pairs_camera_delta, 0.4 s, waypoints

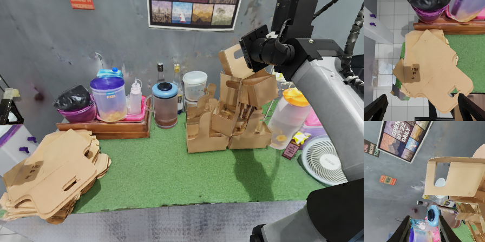R 190 -222 524, -14 -43 89, 48 76 44, 39. L -460 -1 432, -9 32 94, 99 -2 10, 93. Camera 629, 4 -74 -67

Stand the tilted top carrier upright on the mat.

R: position x=+16 y=-24 z=+48 rotation rx=-2.4 ry=-4.1 rz=+4.9 grip=+1
